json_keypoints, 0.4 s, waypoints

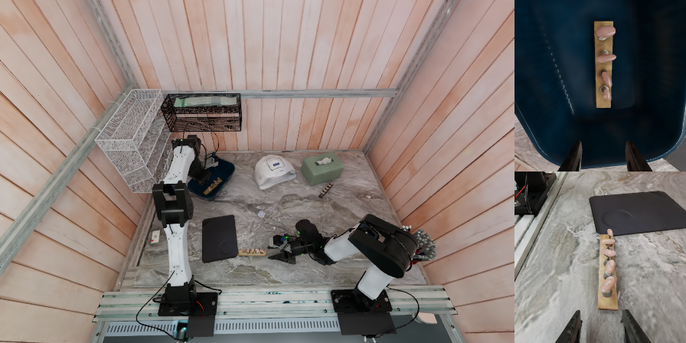R 167 5 29, 0 88 -47, 100 0 -1, 36. L 476 311 98, 7 -5 -100, -64 -77 0, 38. Camera -113 62 871, 64 -1 -77, -2 -100 0
{"right": {"points": [167.3, -100.8, 85.6, 139.2, 5.4, 29.7, 195.3, 5.1, 29.2]}, "left": {"points": [467.3, 316.9, 217.9, 457.4, 288.4, 98.3, 494.0, 332.8, 98.5]}}

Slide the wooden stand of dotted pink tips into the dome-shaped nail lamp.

{"right": {"points": [170.6, -79.4, 69.6, 146.6, 28.7, 15.5, 202.7, 26.5, 15.4]}, "left": {"points": [467.1, 317.1, 217.9, 457.3, 288.3, 98.2, 494.1, 333.1, 98.5]}}
